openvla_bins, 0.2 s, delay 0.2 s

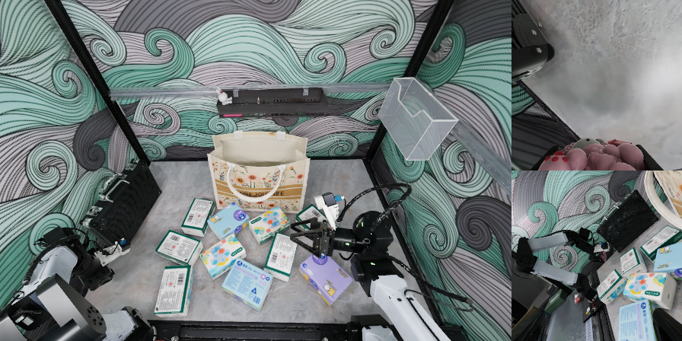R 104 162 576, -98 -11 15, 16 -2 99, 93. L -502 336 720, -14 55 83, 73 62 -29, 61. Camera 802, -4 -68 -73

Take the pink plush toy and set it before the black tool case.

128 128 128 128 128 128 255 127 130 130 127 128 128 57
